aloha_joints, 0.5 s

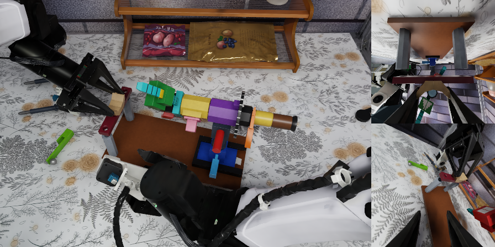R joints 68 103 42 34 26 -25, 240 85 86, 72 56 -41, 69 -47 56, 50. L joints -4 125 103 -84 55 -70, 364 141 129, -22 -80 -55, 96 -27 0, 51. Camera -30 4 590, 59 -2 -81, -2 -100 1
[-0.074, 2.189, 1.801, -1.470, 0.963, -1.224, 0.54, 1.188, 1.792, 0.738, 0.588, 0.462, -0.431, 0.52]

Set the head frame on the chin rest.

[-0.068, 2.187, 1.756, -1.421, 0.935, -1.241, 0.11, 1.188, 1.792, 0.738, 0.588, 0.462, -0.431, 0.52]
